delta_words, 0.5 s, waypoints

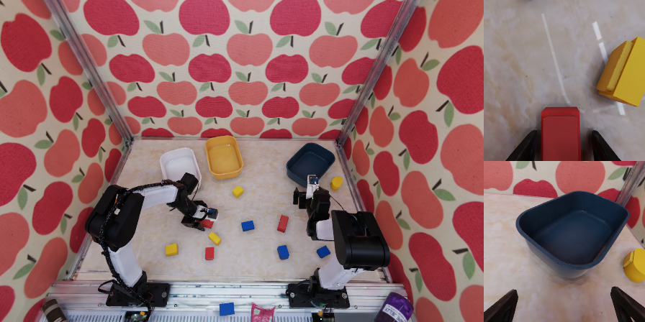R 289 818 499, 9 40 91, 99 -11 -5, 94. L -150 879 376, 47 87 -15, -28 -1 -96, 55. Camera 894, 0 78 63, 100 -1 0

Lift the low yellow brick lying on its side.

R left 36 up 24 near 45 tipnear 11 cw 9 tipleft 5 close 14 L up 18 away 2 tipaway 0 open 1
